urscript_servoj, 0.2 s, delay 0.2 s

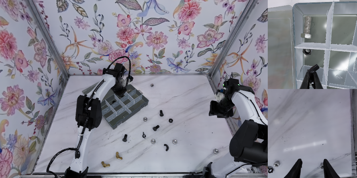R joints -18 93 78 -67 -2 -3, 303 -396 138, 13 0 -99, -26 -97 -3, 41. L joints -19 138 128 -63 0 30, 508 134 82, 27 -8 -96, -73 -66 -16, 10. Camera -124 40 870, 64 0 -76, -1 -100 -1
servoj([-0.3110, 1.6280, 1.3628, -1.1725, -0.0303, -0.0557]) # right
rq_move(145) # right
servoj([-0.3299, 2.4168, 2.2277, -1.1021, -0.0025, 0.5282]) # left
rq_move(229) # left

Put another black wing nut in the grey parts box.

rq_move(147) # right
servoj([-0.3251, 2.5053, 2.3131, -1.1072, 0.0038, 0.5420]) # left
rq_move(255) # left
